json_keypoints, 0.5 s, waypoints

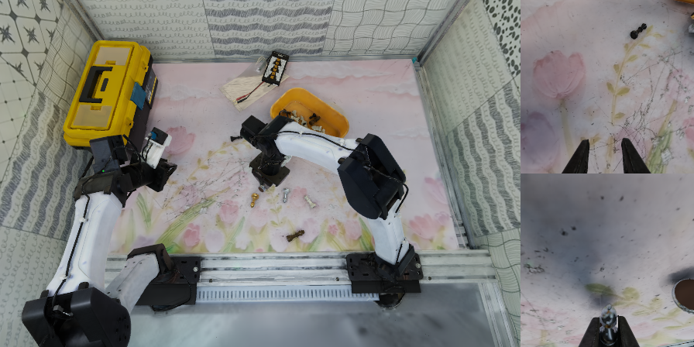R 243 17 30, -22 15 -97, -64 -77 3, 14. L 267 285 130, 54 -32 -78, -50 -86 1, 27. Camera -36 24 838, 36 1 -93, -1 -100 -2
{"right": {"points": [268.7, -0.7, 146.3, 253.7, 30.1, 30.0, 231.8, 3.6, 30.9]}, "left": {"points": [202.3, 324.1, 223.2, 255.6, 264.9, 130.4, 279.1, 305.4, 130.0]}}

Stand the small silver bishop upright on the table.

{"right": {"points": [240.4, 51.3, 190.1, 264.3, 57.1, 72.3, 253.6, 40.3, 71.0]}, "left": {"points": [202.4, 324.0, 223.3, 255.7, 264.9, 130.5, 279.3, 305.5, 130.1]}}
